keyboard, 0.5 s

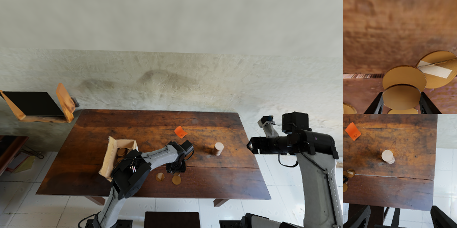R 392 559 323, -7 89 46, 100 5 5, 82. L 50 852 325, 5 100 1, 100 -5 1, 48. Camera 867, 2 74 67, 100 -3 0

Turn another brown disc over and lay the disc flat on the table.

R> a55 f17 w2 i5 q11 j10 x1 L> d5 r32 w4 i2 q1 l8 x6
